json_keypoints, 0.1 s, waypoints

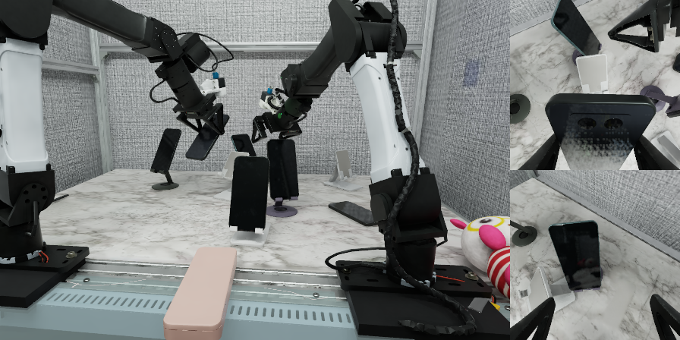R 513 -70 162, 59 50 -63, 64 -77 0, 97. L 370 75 199, 50 -33 -81, -53 -85 1, 73. Camera -438 -124 276, 97 10 -22, 10 -100 0
{"right": {"points": [442.1, -129.5, 237.6, 475.9, -24.9, 161.7, 551.0, -115.1, 161.6]}, "left": {"points": [310.3, 113.6, 296.1, 345.0, 35.4, 200.1, 394.6, 113.8, 198.9]}}

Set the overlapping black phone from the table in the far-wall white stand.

{"right": {"points": [427.2, -164.9, 227.4, 452.9, -65.4, 141.9, 529.8, -155.0, 142.2]}, "left": {"points": [319.4, 101.0, 292.3, 354.9, 35.4, 189.7, 392.6, 108.1, 189.0]}}
